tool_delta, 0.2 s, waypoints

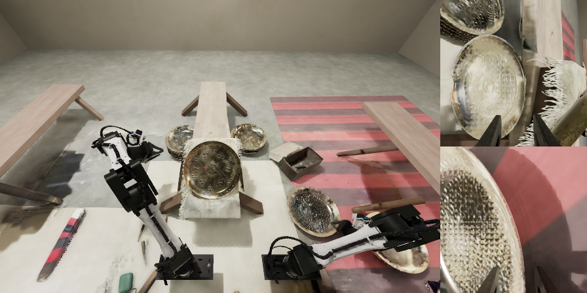R 587 918 269, -17 80 58, 62 54 -56, 35. L -280 632 513, 64 56 52, 65 -76 2, 31. Camera 949, 1 75 66, 100 -1 0

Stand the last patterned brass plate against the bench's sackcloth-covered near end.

R500500500500500500496 L500500500500500500501
